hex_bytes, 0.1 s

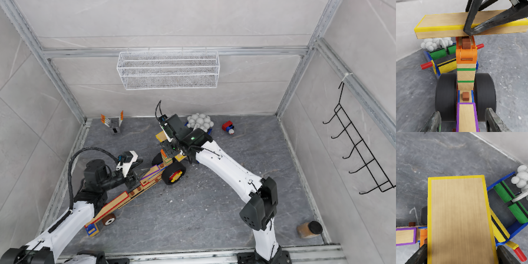R -86 676 465, -32 77 55, 80 -9 59, 65. L -201 728 389, 72 29 63, 66 -2 -75, 45. Camera 912, 2 79 61, 100 -2 0

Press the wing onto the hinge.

80F7C87FC7F5815801B8A8008008008008008007E4
